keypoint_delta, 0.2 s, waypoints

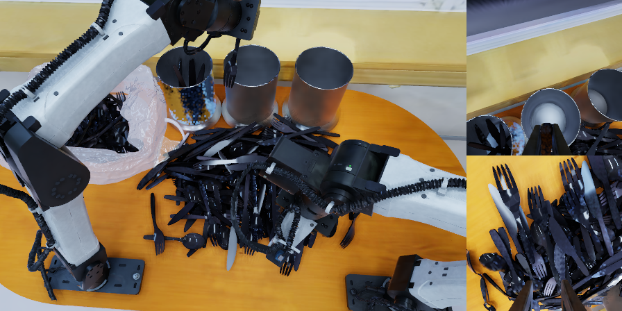R 110 603 211, -10 98 17, -82 -18 54, 26. L 8 405 523, 31 62 72, 92 -1 -39, 11. Camera 711, -2 87 49, 100 2 0

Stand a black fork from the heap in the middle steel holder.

R512512484538495493526508493 L513491519504477515524477508
